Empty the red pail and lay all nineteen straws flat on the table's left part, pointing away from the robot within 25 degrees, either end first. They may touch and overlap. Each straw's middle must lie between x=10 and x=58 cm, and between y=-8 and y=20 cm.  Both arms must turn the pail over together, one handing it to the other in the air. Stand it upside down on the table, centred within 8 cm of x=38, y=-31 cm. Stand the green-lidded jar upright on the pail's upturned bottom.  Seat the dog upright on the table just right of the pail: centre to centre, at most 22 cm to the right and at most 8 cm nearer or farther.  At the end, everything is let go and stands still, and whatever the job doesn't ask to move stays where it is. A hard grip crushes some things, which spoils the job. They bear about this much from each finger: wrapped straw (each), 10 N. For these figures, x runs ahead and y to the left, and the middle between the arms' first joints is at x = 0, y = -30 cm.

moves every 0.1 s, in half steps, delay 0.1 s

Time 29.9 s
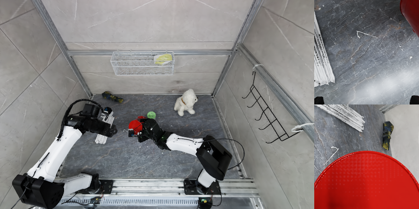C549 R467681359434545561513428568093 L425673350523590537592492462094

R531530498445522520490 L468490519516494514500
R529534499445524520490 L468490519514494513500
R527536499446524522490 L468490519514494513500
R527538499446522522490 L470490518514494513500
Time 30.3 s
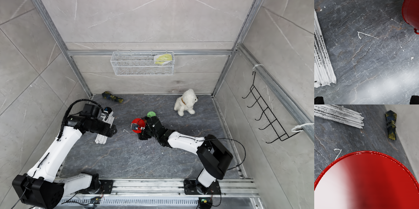C549 R470683362434548558531447579093 L425673350522590538592493462094

R527544499445522520490 L470490518514494513500
R527550499445522520490 L470490518514494513500
R524556498443522519490 L470490518514494513500
R524562496444520517490 L470490518514494513500
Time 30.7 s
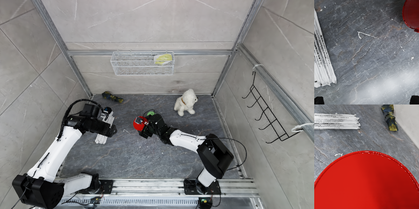C549 R473683364432548556547470583093 L425673350522590538592493462094

R524564496446520516490 L470490518514494513500
R521564493454516512490 L473492515511494512500
R518566489461512508490 L482494509508496508500
R515570486469508502490 L489498505505498505500
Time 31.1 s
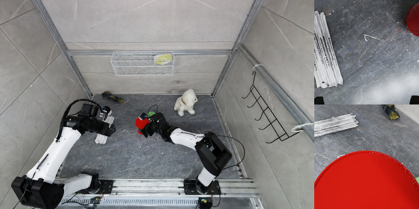C549 R474686367431550553557492582093 L422672352518589542593498463094

R514572484476504496490 L493500504
R514562484481502492490 L495500503
R514558484485500491490 L497500503
R515556486487500491490 L496500501
